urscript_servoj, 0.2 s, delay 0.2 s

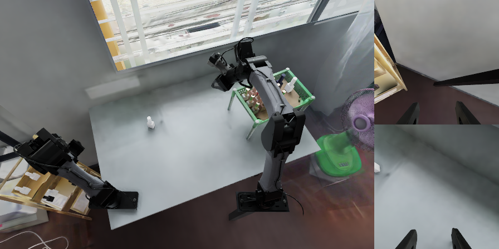R joints 14 115 114 -59 -26 -35, 461 -120 218, 33 54 -78, 82 -57 -4, 43. L joints 53 109 29 32 23 -4, 261 562 -34, 67 26 -70, 62 -72 32, 44. Camera -146 -3 962, 47 1 -88, 1 -100 -1
servoj([0.2359, 2.0072, 1.9858, -1.0240, -0.4528, -0.6029]) # right
rq_move(136) # right
servoj([0.9332, 1.9106, 0.5141, 0.5549, 0.4033, -0.0637]) # left
rq_move(133) # left

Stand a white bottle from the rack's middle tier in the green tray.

servoj([0.4856, 2.0247, 1.8846, -0.8071, -0.3377, -0.4550]) # right
rq_move(134) # right
servoj([1.0898, 2.3890, 0.5238, 0.9324, 0.2743, -0.1639]) # left
